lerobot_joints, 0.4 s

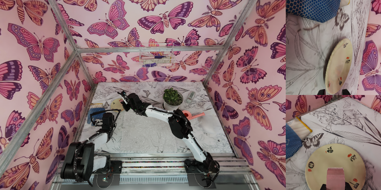R joints 52 137 112 -1 1 -1, 426 221 134, 57 69 -45, 77 -64 0, 18. L joints -5 73 20 20 -16 -97, 333 318 76, 82 19 -55, 54 9 84, 17. Camera -117 60 895, 63 0 -78, -1 -100 -1
{"right_j1.pos": 51.7, "right_j2.pos": 137.3, "right_j3.pos": 111.6, "right_j4.pos": -0.6, "right_j5.pos": 0.9, "right_j6.pos": -0.8, "right_grip.pos": 19, "left_j1.pos": -5.1, "left_j2.pos": 73.5, "left_j3.pos": 19.6, "left_j4.pos": 19.7, "left_j5.pos": -15.7, "left_j6.pos": -96.6, "left_grip.pos": 19}

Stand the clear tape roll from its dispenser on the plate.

{"right_j1.pos": 51.6, "right_j2.pos": 141.7, "right_j3.pos": 116.9, "right_j4.pos": -3.2, "right_j5.pos": 0.8, "right_j6.pos": -0.8, "right_grip.pos": 0, "left_j1.pos": -3.8, "left_j2.pos": 68.9, "left_j3.pos": 22.0, "left_j4.pos": 15.8, "left_j5.pos": -12.6, "left_j6.pos": -94.8, "left_grip.pos": 19}
